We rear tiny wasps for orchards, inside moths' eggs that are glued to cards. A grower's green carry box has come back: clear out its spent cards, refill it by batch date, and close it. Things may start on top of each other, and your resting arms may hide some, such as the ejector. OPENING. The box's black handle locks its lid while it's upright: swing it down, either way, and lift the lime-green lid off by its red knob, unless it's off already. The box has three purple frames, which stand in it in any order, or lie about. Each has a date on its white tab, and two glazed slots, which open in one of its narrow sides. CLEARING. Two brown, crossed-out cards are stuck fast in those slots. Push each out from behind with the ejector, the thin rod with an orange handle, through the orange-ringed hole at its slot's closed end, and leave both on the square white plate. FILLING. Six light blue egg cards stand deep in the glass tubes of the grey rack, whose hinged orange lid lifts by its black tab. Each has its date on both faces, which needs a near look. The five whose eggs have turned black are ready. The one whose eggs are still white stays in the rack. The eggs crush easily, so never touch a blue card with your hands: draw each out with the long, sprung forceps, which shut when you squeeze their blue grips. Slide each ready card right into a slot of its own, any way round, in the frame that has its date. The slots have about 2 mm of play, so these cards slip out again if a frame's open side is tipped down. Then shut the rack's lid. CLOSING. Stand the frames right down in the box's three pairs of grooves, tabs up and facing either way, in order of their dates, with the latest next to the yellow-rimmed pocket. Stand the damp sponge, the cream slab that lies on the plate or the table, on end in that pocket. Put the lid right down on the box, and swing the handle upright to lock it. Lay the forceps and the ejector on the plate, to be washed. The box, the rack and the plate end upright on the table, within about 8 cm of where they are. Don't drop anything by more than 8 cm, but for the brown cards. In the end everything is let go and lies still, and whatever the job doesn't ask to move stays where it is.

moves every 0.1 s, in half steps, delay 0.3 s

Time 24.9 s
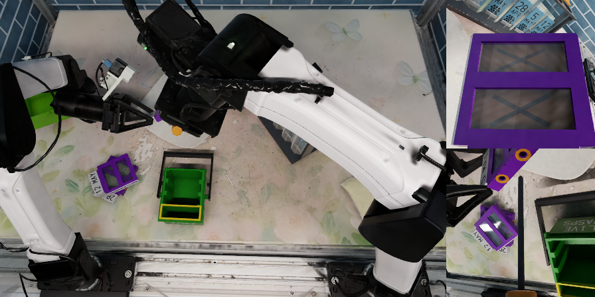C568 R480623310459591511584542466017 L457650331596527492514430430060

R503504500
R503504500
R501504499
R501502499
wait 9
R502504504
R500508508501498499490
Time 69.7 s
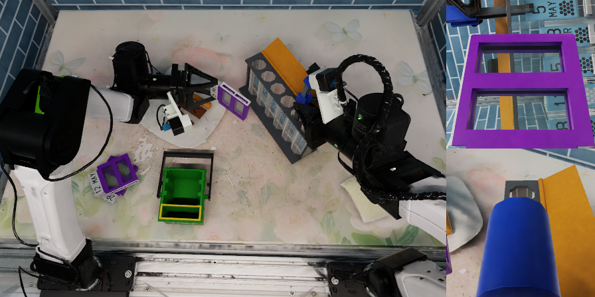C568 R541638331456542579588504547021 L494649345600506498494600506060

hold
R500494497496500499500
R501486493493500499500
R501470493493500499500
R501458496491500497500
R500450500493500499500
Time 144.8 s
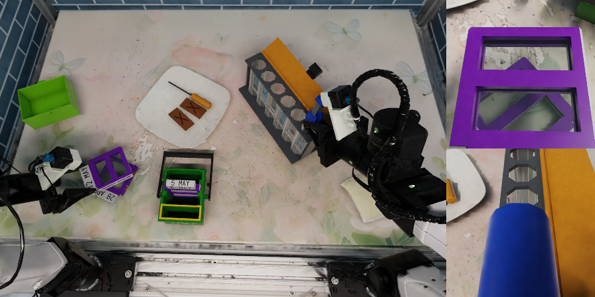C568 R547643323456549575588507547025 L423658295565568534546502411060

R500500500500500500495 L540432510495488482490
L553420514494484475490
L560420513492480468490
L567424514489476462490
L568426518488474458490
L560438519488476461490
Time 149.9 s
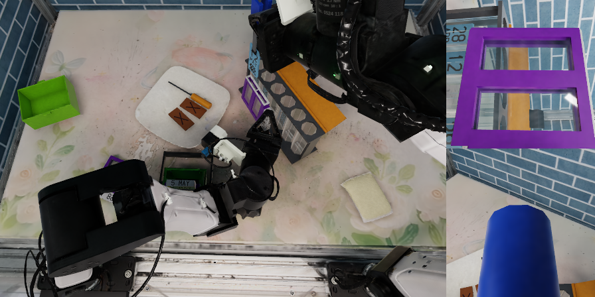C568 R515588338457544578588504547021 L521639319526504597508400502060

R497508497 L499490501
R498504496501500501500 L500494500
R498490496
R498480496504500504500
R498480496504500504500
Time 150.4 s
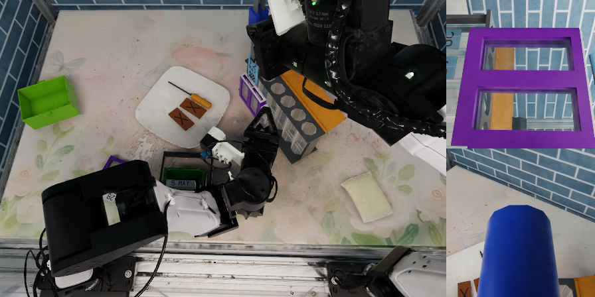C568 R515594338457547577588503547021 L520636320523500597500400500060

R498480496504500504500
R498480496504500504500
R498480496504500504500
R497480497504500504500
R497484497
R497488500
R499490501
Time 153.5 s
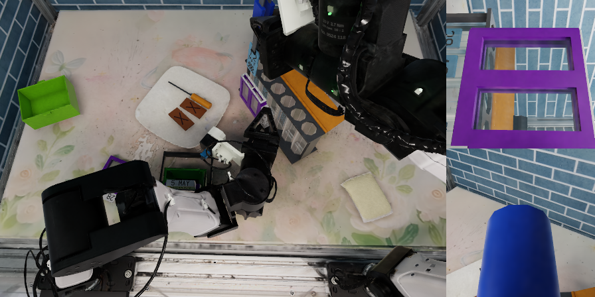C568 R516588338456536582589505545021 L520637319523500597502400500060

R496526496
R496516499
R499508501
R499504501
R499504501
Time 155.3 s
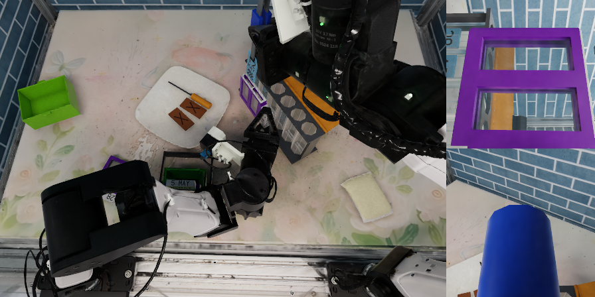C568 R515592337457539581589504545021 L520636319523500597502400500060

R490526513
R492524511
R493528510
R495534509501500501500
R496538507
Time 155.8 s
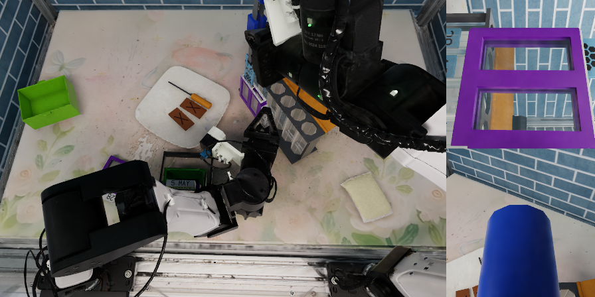C568 R514596339457541580589504545021 L520636319523500597502400500060

R497538503
R497522503
R497508503506500506500
R499502501506500506500
R500500500
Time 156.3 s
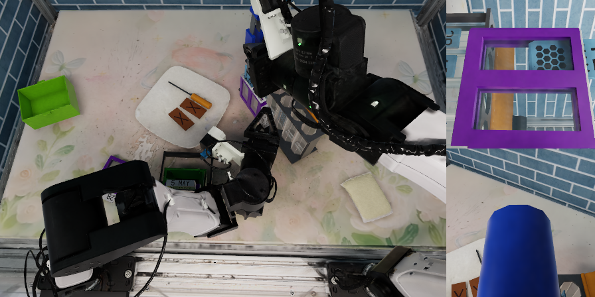C568 R514605339458543580589504545021 L520636319523500597502400500060

R501500499503500503500
R503500497
R504500496
R504500496
R503492497
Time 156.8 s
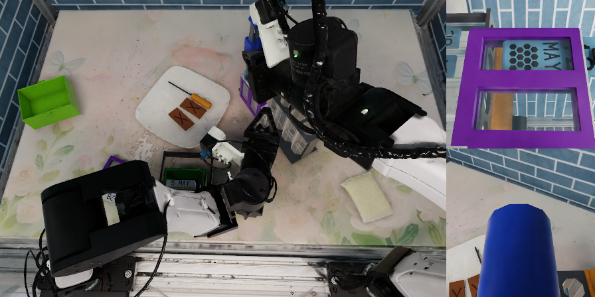C568 R514608339458543580589504545021 L520636319523500597502400500060

R501488499
R501488499
R501488499
R503490497
R503490497
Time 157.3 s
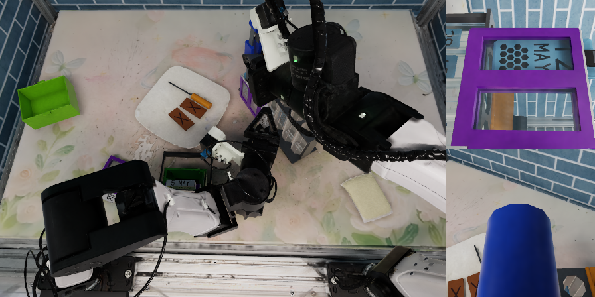C568 R514609339457542580589504545021 L520637319523500597502400500060

R501492499
R500494500
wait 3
R500500500499500499504
hold
hold
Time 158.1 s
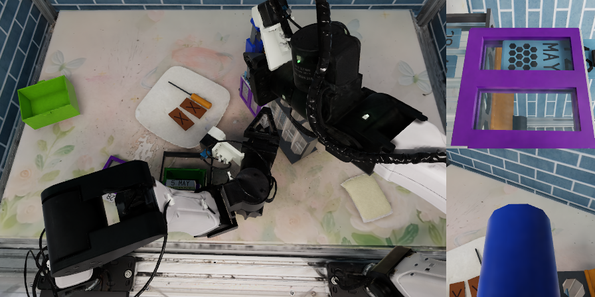C568 R514608338457541581589505545021 L520637319523500597502400500060

hold
hold
hold
hold
hold
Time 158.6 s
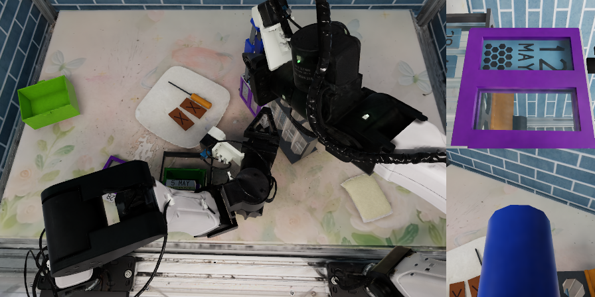C568 R514608338457541580589505545025 L520637319523500597502400500060

hold
R499496501
R500486500499500499500
R503478497496500496500
R503464497
R503460497
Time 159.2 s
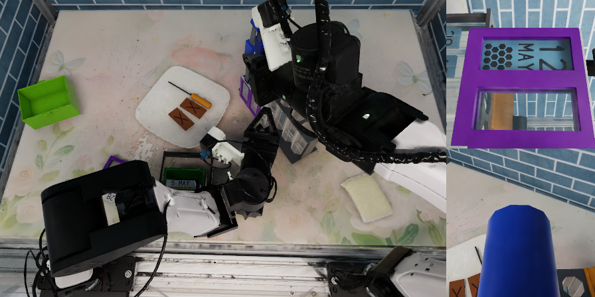C568 R515608338457542580589504545025 L520637319523500597502400500060

R504458498499498499500
R504456501501500499500
R503478500 L497496483500510511490
R501496501 L492492465500520523490
R501514501496498496500 L486488451504528534490
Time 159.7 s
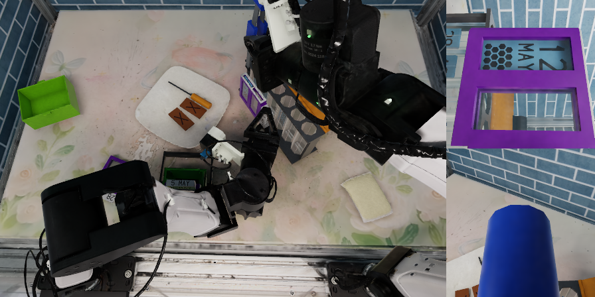C568 R515596338457540581589505545025 L520637319523500597502400500060

R501516501496498496500 L489488442505536541490
R500512503 L492496439507538548490
R499510501 L489506439508540552490
R506512503506494500500 L490510438510540554490
R514514503511492503500 L489514437511540555490
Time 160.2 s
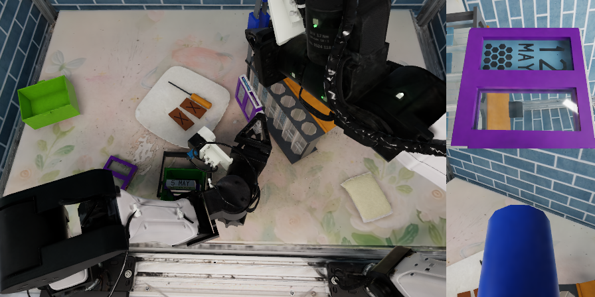C568 R515594338457540581589505545025 L515631312536502593515401496060

R537536502513492504500 L490516441511538552490
R554544499517490505500 L490520444511538549490
R551530496519490507500 L495524453508532544490
R548522496521490507500 L498528456508530541490
R542522496521492507500 L498530456509528539490
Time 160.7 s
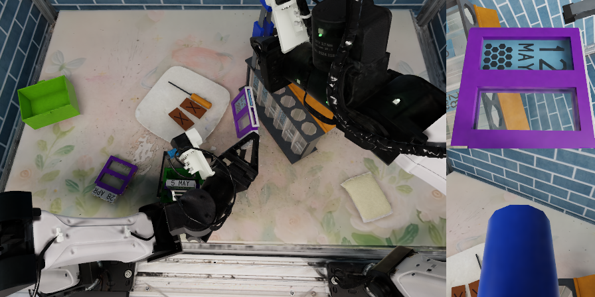C568 R520602339456541580588504547025 L510628302555507584537409484060

R549536495520492505500 L493530455509528539490
R534522496516494504500 L496528466506522531490
R531526497513496504500 L494524461509526534490
R531530497513496504500 L491528452512530539490
R530544495511498503500 L485532444514536546490
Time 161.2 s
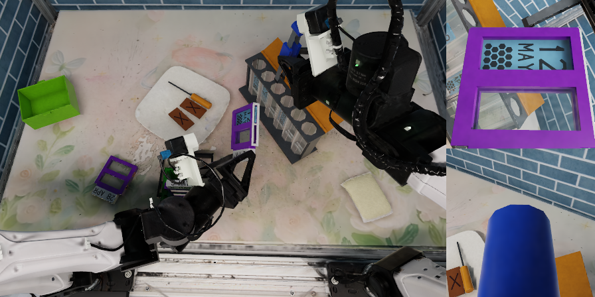C568 R533613339455537581588504547025 L507628295565513575549417472060

R524546498507500501500 L485530441515540548490
R507542496507498501500 L486536442517542552490
R500546494506498500500 L487544441517542555490
R500542494 L487550441518544556490
R500530497 L488550444517544555490
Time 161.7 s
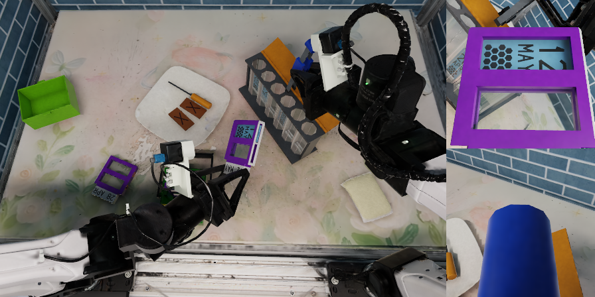C568 R537621339455535582588504547025 L503626287575519563556430455060

R500512500 L486544448517544555490
R499506499 L485536452517542552490
R500510497 L485522458518542551490
R503512497 L485508461519542546490
R503512497 L482504466518542545490
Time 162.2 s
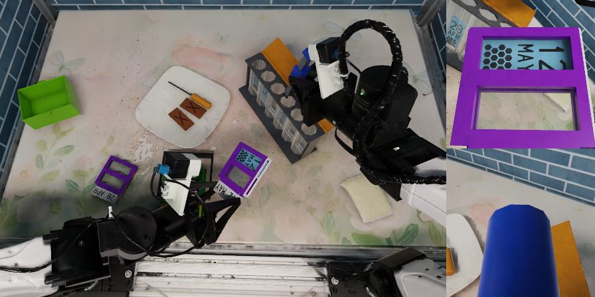C568 R537624338455534582588504547025 L500632277581537546558453434060

R500508497 L481506468516542544490
L487508476512532534490
L488508478511530529490
L488504480509528528490
L488496483510528527490
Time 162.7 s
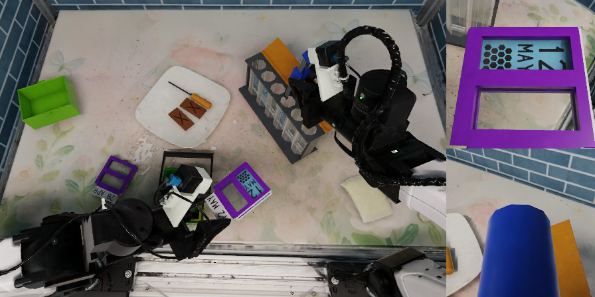C568 R538626338455534583588503547025 L496632272579552531550474417060

L497490489507522518490
L495494487507522518490
L493500487506524523490
L491498489508528524490
L497496492505522518490
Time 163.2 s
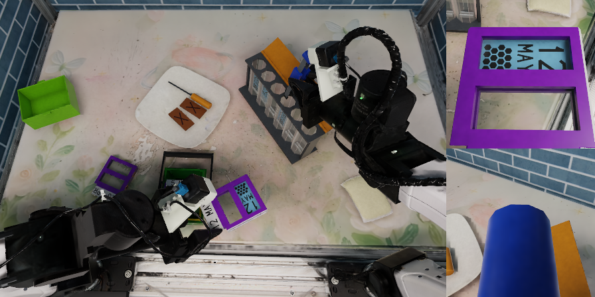C568 R538626338455533583588502547025 L494632269575561524540486410060

L501498493503514511490
L504500493500508508490
L506498497499506504490
L507494498
L508492500
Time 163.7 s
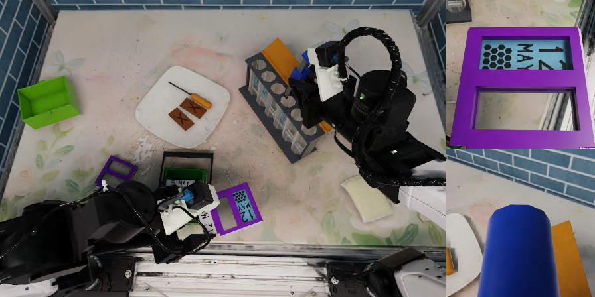C568 R537626338455533583588502547025 L492633268571568519532492406060

L508492500
L506494500
hold
hold
hold
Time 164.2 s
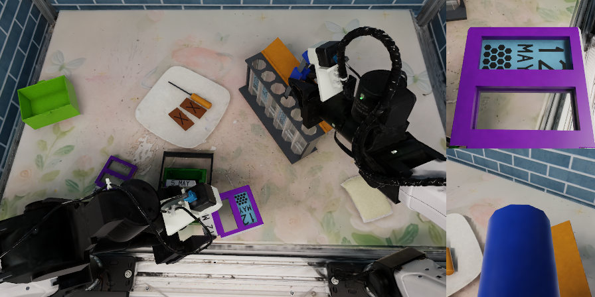C568 R537626338455533583588502547025 L493632268571568517530492405060

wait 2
L493500496504512510490
L486500492508524521490
L480500489511534529490
L476506485512542534490
L471514481511548538490
L468520478509550539490
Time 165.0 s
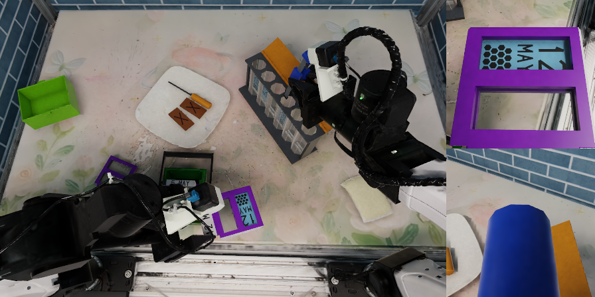C568 R537626338455533583588502547025 L492630268568572514524497403060

L467520477509552539490
L467518477508552538490
L466518478508552538490
L466518481506552539490
L463520481508550541490
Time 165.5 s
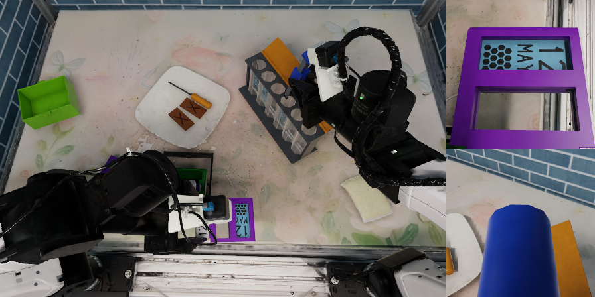C568 R537626338455534583588503547025 L490629267554584504496507400060

L461520482508550541490
L459520482509550542490
L456518485512548542490
L454518487514548544490
L450516488516548544490
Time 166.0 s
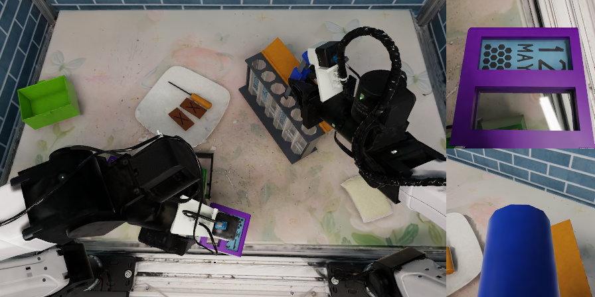C568 R538626338455534583588503547025 L489629267537593497467510406060

L449514493519546546490
L448512494521546545490
L448508500524544545490
L446506501525544546490
L448502505529542545490
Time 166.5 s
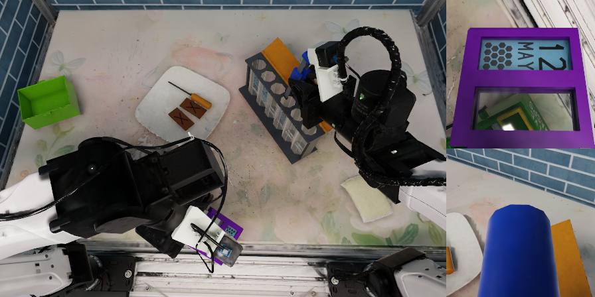C568 R538626338455534583588503547025 L487629266520598501440513421060

L446500510531542543490
L447496515532540542490
L447492518535540542490
L452488521536540540490
L452486524539540540490
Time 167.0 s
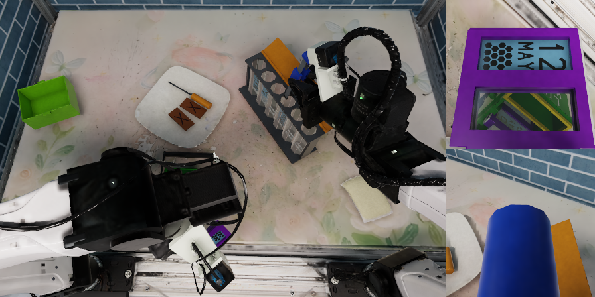C568 R538626338455534583588503547025 L484628267507599515420514442060

L455484529542540537490
L457482533543540536490
L460478536545540534490
L458474540545540532490
L457474545547540529490
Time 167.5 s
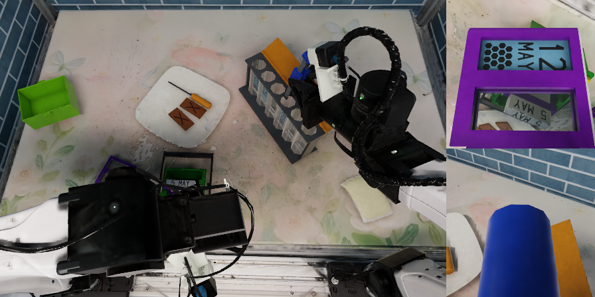C568 R538626338455534583588503547025 L483625269503593535407515467060

L456478549547540529490
L456490549546538530490
L461498549543534530490
L468516539534526525490
L472530532527518521490
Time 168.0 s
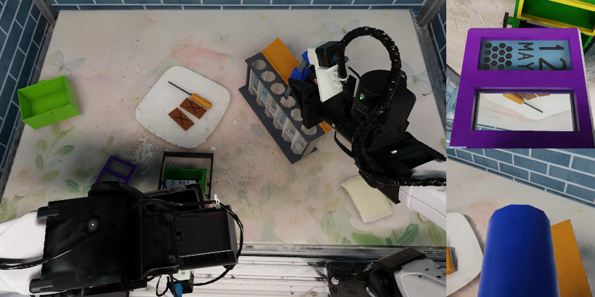C568 R538626338455534583588503547025 L480620275506583555401512494060

L476526522520510517490
L478528517516504515490
L478528515513500512490
L473532513512498514490
L471526511509498514490
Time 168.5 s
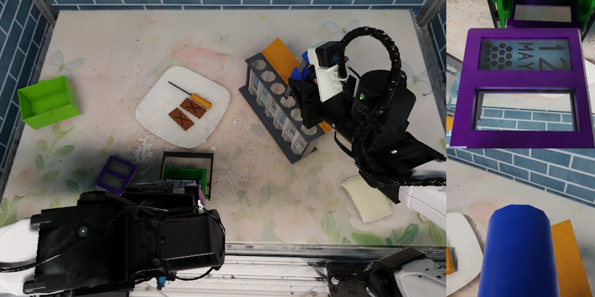C568 R538626338455534583588503547025 L480624279510577563401507508060

L471520511510498513490
L471522511510496513490
L468526511509496514490
L468528511509496514490
L469526509509496514490
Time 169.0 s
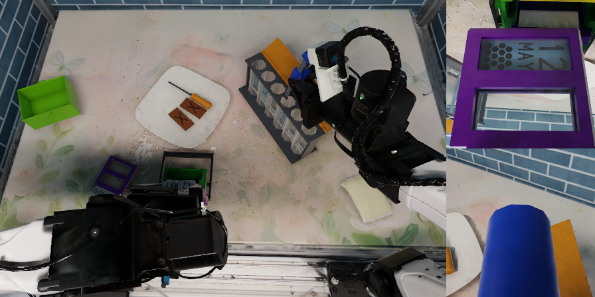C568 R538626338455534583588503547025 L480628279511576564401507509060

L469520509509498514490
L469514509510498513490
L468512508509498514490
L466512509509496514490
L465510508509496514490
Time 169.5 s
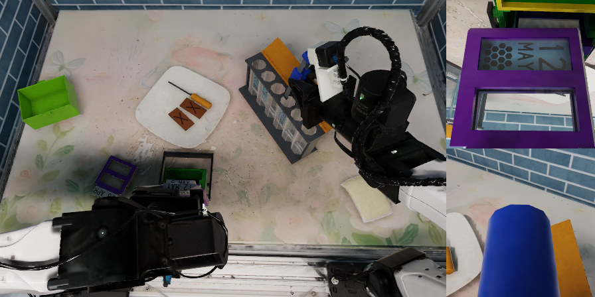C568 R538626338455534583588503547025 L481630279511576564401507509060

L465510508509496514490
L469508506507498513490
L476504505506498511490
L486502503504498507490
L493502502
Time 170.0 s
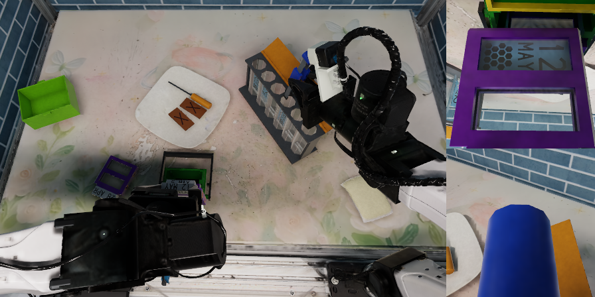C568 R538626338455534583588503547025 L478631280508575566400504508060

L497502500
hold
hold
hold
hold
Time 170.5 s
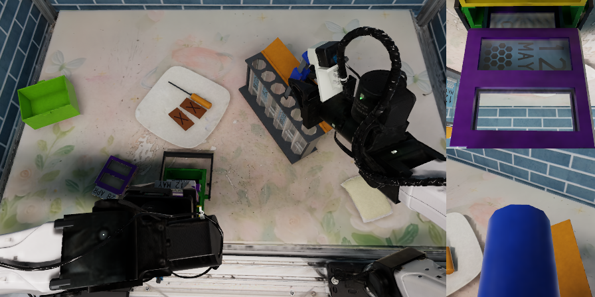C568 R538626338455534583588503547025 L476631281505574568400500507060

L506508500
L507514501500502497490
L507514501
L508516500
L511512500
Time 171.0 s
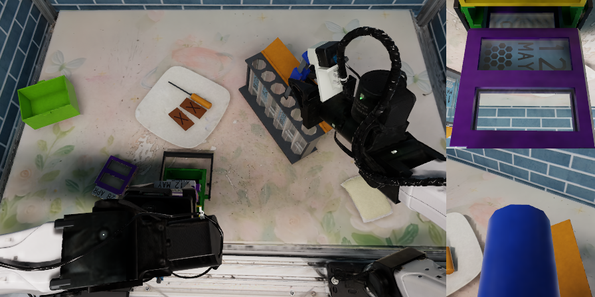C568 R538626338455534583588503547025 L476632281505574567400500507060

L508510500
L508512500
L508512500
L508510500
L507512501
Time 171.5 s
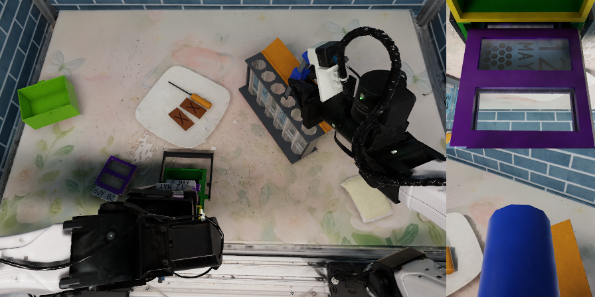C568 R538626338455534583588503547025 L476635281505574567400500507060

L507514501
L507512501
L508512500
L508514500
L508514500
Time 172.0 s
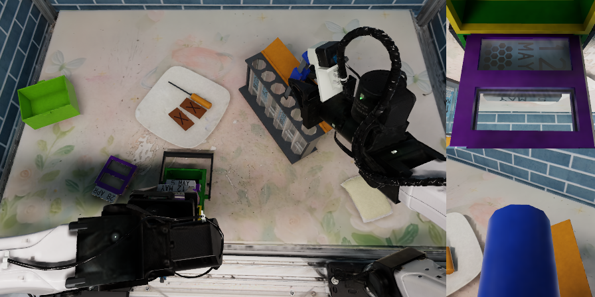C568 R538626338455534583588503547025 L476638281505574568400501507060

L508516500
L508516500
L508516500
L508516500
L508518500
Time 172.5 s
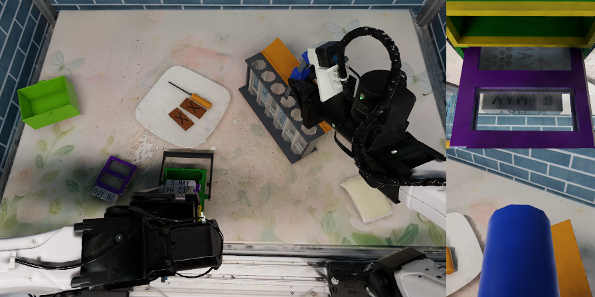C568 R538626338455534583588503547025 L476640281505574568400501507060

L508516500
L508518500
L508518500
L508518500
L508518500
